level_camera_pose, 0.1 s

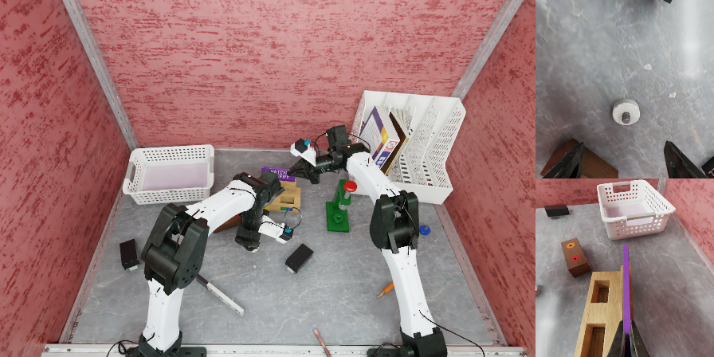R 96 757 660, -88 47 7, 9 2 100, 6. L -24 816 450, 0 100 1, -26 1 -96, 72. Camera 884, 2 77 64, 100 -2 0
R524689415412547507509502600006 L494704362500600501474501404072

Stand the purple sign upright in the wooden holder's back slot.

R524692415415552508510501599000 L494704362500600501474501404073
